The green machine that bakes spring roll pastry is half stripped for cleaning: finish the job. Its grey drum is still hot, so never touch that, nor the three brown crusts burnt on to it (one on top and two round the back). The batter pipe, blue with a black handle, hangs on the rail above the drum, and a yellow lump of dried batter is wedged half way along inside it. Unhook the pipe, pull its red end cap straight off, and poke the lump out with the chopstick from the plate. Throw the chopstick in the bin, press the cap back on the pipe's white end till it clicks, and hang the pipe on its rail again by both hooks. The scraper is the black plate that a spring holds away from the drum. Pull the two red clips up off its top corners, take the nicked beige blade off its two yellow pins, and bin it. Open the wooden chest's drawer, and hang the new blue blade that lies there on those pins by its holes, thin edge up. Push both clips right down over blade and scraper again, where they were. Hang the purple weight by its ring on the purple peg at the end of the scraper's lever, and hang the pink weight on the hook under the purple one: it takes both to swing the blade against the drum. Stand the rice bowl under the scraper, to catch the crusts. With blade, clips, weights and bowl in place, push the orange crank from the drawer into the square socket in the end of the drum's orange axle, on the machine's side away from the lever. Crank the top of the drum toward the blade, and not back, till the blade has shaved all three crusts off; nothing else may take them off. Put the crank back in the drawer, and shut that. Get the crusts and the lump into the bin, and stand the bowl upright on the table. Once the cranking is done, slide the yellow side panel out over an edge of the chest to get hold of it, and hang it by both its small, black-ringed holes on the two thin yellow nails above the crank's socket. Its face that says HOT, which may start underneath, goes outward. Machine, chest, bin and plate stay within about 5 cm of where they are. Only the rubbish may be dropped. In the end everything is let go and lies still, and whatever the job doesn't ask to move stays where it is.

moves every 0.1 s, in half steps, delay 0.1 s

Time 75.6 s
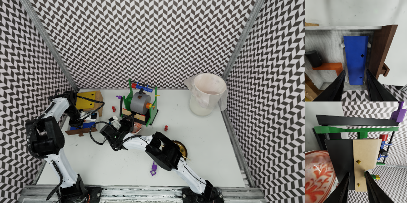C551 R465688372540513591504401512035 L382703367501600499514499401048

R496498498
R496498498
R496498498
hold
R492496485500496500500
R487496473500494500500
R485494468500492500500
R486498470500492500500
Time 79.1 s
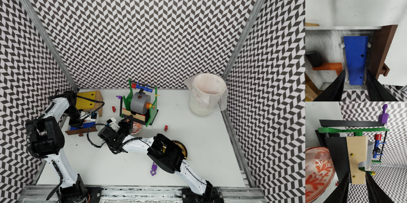C551 R463684367537512592507401511035 L382703367501600499514499401048

R506524528497504496500
R504526527497504496500
R505534521496504494500
R501536516495502493500
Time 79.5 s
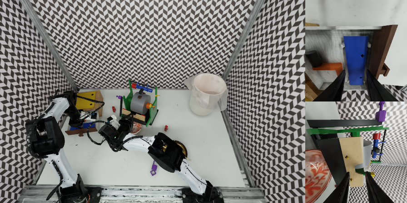C551 R464682370538512592509401509035 L382703367501600499514499401048

R496536512496500491500
R499538511496500491500
R499538511496500491500
R500540509494500490500
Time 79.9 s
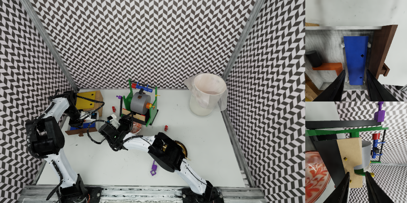C551 R464682370539512592509401509035 L382703367501600499514499401048

R501538507494502490500
R502524505496500494500
R501506503
R499492502
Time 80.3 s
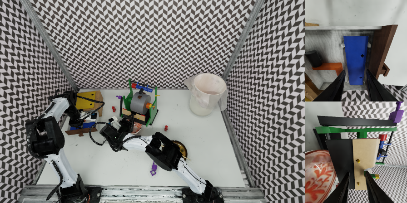C551 R464688371540512591504401512035 L382703367501600499514499401048

R500494500
R501494498
R501496498
R501496498
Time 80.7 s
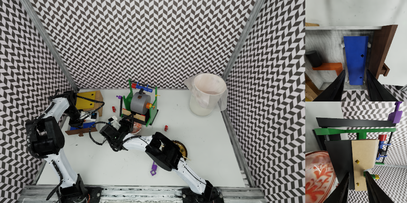C551 R464688371540512591505401511035 L382703367501600499514499401048

R501494498
R500492500
R500492500
R498490499
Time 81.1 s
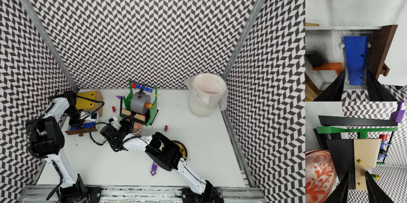C551 R464688371540512591504401511035 L382703367501600499514499401048

R500490500
R500490500
R500490500
R500494500
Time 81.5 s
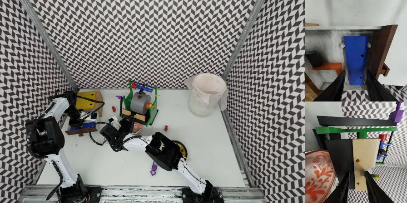C551 R464688371539512591505401511035 L382703367501600499514499401048

hold
hold
hold
R500504500498500499495
R500502500498500499495
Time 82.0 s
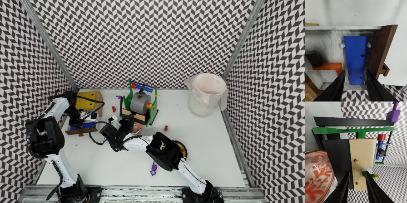C551 R464687371539512591506401511034 L382703367501600499514499401048

R500502500498502499492
R497500501500502500492
R497498501501502503492
R497502501501500503492
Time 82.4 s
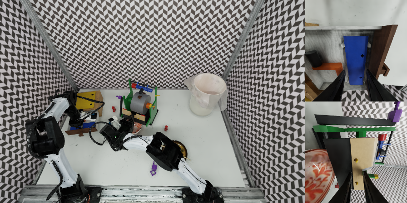C551 R464687371539513591505401512024 L382703367501600499514499401048

R497506501500500500492
R499506502500500500492
R499506502500500500493
R497506501500500500494
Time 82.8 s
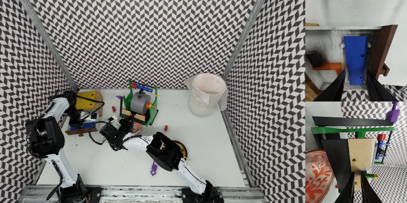C551 R464686371539513591506401512012 L382703367501600499514499401048

R497506501500500500495
R497506501500500500495
R499506502500500500495
R499506502
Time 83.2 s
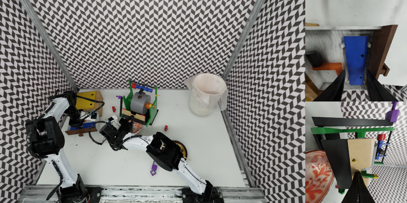C551 R464686371539513591506401512000 L382703367501600499514499401048

R500506500
R500506500
R500506500499500497506
R500506500
R500506500
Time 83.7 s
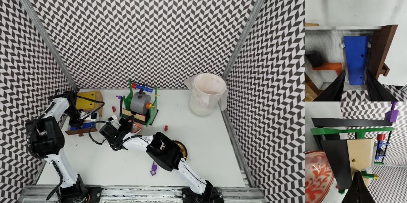C551 R464686371539513591506401511000 L382703367501600499514499401048

R500504500
hold
hold
hold
R500502500501500498536
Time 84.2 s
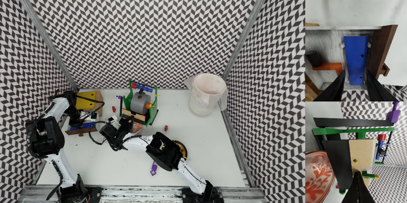C551 R464687371539513591506401511000 L382703367501600499514499401048

R500502500500500500536
R501502498500500500521
R503504499
hold
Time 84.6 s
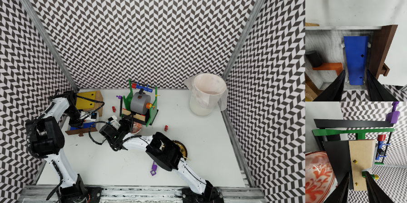C551 R464687371539513591506401511035 L382703367501600499514499401048

hold
R505504503
R508506506499502497500
R508506506
R507504504
R504502502
R504504502
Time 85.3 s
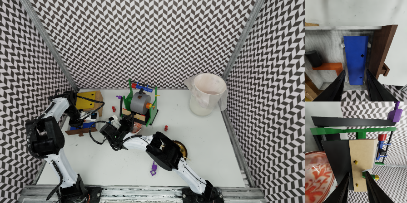C551 R464687372540513591506401511035 L382703367501600499514499401048

R504504502
R504504502
R504504502
R504504502
R502504501
R504502502
R504504502
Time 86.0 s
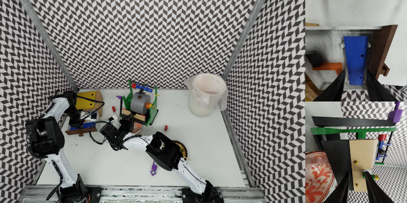C551 R464687372540513591505401511035 L382703367501600499514499401048

R502502501
R502502501
hold
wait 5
R502502501500502500495
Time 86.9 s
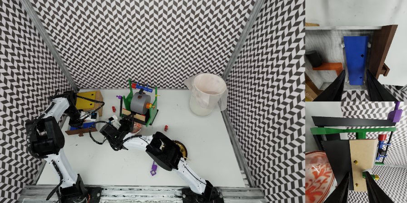C551 R464687372540512591505401511035 L382703367501600499514499401048

R502502501500502500495
R502498501501502503492
R501494503501500503492
R501496503501500503492
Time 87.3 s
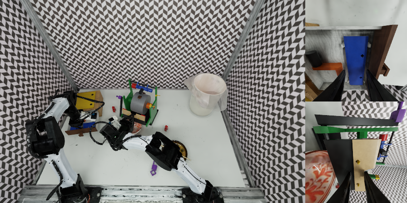C551 R465688372540512591504401512027 L382703367501600499514499401048

R502500501499500502492
R502502501497498501492
R500502500497498501492
R502502501498498499495
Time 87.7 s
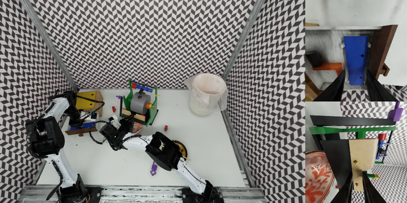C551 R465687372541512591505401511021 L382703367501600499514499401048

R502502501498498499495
R500502500498498499506
hold
hold
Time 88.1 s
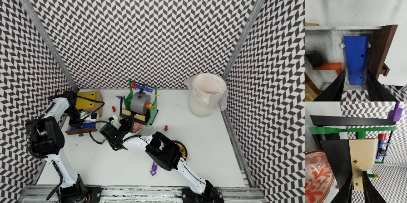C551 R465687372541512591505401511021 L382703367501600499514499401048

hold
R497500492
R493498483498494499500
R482494460496488498500
R473490437496482496500
R487460419498480499500
R504430403500480500500
R526394408504484509500
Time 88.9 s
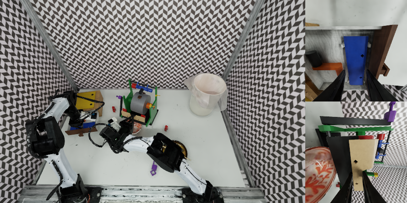C551 R465687367536513592503401513021 L382703367501600499514499401048

R537348427512488526500
R526360453513494531500
R542370470510498534500
R560392479506500532500
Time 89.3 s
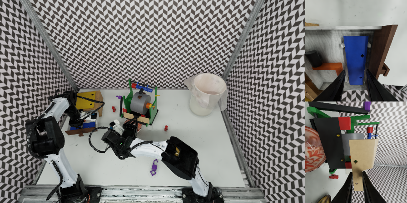C551 R472672358532514594508401512021 L382703367501600499514499401048

R576410491500504531500
R581412503501506534500
R579420513500508536500
R549444505500504527500
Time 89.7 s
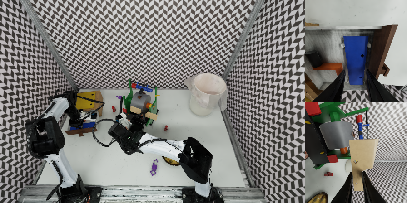C551 R483662359535518592520403512021 L382703367501600499514499401048

R546450503500502527500
R548446506501502530500
R559434512503504535500
R548434506505504530500
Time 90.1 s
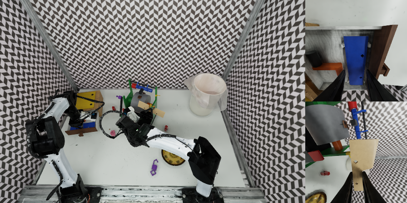C551 R493659363538524589528405514021 L382703367501600499514499401048

R548434506507504530500
R547436508507504530500
R555430514507504535500
R543430508509502531500
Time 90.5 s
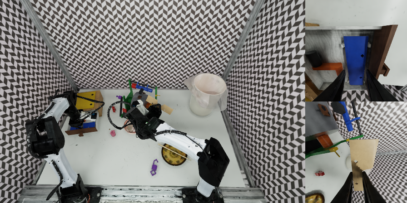C551 R504656366541529586538408513021 L382703367501600499514499401048

R542424510512502533500
R542422510512502533500
R551420514513504536500
R539424511513502531500
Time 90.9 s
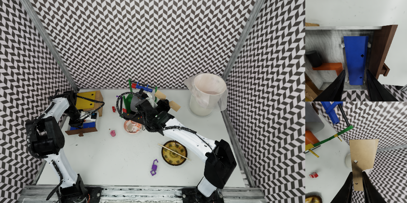C551 R514652370544534583547412511021 L382703367501600499514499401048

R540422509516502530500
R541422512516500530500
R550418516517502533500
R539420511519500530500
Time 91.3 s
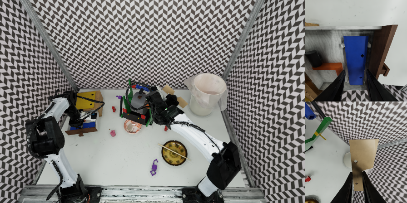C551 R524648374545538581556417507021 L382703367501600499514499401048

R538416510521500530500
R539416511521500530500
R547412517522502531500
R538420510522500527500
